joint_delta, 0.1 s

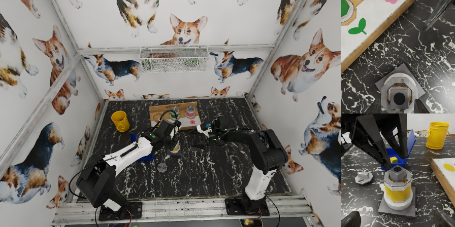R joints 16 106 55 1 -74 -51, 325 -65 114, -5 98 -21, 100 5 1, 80. L joints -41 88 61 -24 0 2, 315 42 125, 47 -39 -79, -66 -75 -2, 39. Camera -119 58 878, 64 -1 -77, -3 -100 -1

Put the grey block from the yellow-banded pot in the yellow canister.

R500498500499500500499 L505509502506519504501
